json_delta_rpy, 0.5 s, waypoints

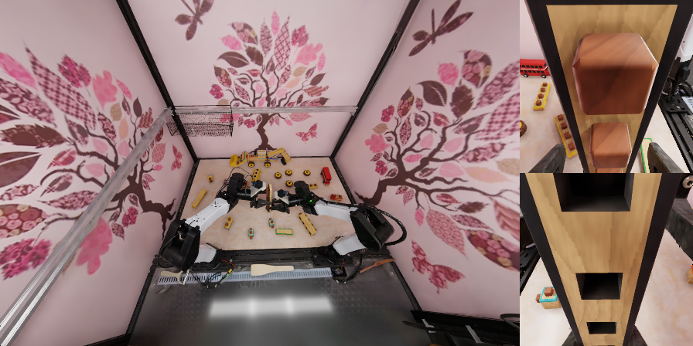R 233 -2 149, 1 95 -32, 100 -1 -1, 31. L 235 18 228, -4 -97 -22, -100 4 1, 59. Camera -140 80 871, 64 -3 -77, -4 -100 0

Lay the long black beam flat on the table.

{"right": {"position": {"x": -0.1, "y": -0.1, "z": 0.1}, "rotation": {"roll": 0.0, "pitch": 0.0, "yaw": 0.1}, "grip": 0.00}, "left": {"position": {"x": 3.2, "y": -1.2, "z": 3.7}, "rotation": {"roll": -0.1, "pitch": -0.8, "yaw": 0.7}, "grip": 0.62}}
